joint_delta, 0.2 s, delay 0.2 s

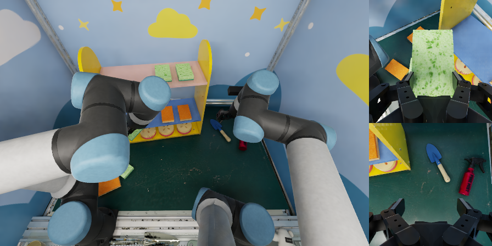R joints -201 -120 127 -114 -84 -20, 380 -275 292, 31 1 -95, 0 -100 -1, 85. L joints -253 -110 108 -64 -67 -139, 294 142 343, 26 48 -84, 88 -48 0, 57. Camera -49 -58 800, 63 -1 -78, 0 -100 2

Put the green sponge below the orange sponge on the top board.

R500500500500500500501 L619475410436584871460
